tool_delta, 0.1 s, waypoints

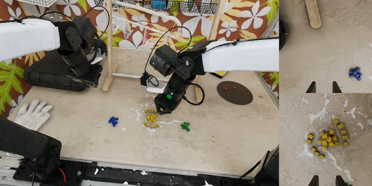R 92 452 370, -20 97 13, 58 1 82, 23. L -156 406 446, 12 94 31, 94 0 -35, 23. Camera 539, 2 71 71, 100 -3 0

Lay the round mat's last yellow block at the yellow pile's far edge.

R499501498499500501501 L500500500501499499501
